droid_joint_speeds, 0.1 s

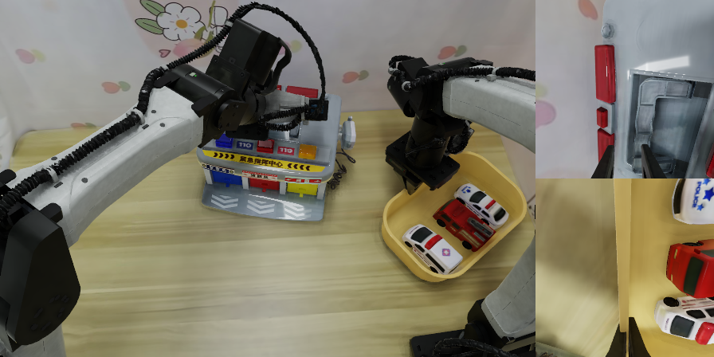R joints 8 102 67 -63 2 69, 275 -279 58, -13 -5 -99, -86 -48 14, 2. L joints -43 113 97 -34 -8 67, 403 -33 178, 56 -33 -76, -75 18 -63, 24. Camera -47 25 752, 48 -7 -88, -14 -99 0

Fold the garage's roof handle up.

[-0.19, 0.02, 0.03, -0.01, -0.06, 0.47, 1.00, 0.00, -0.01, 0.00, 0.00, 0.00, 0.00, 0.76]
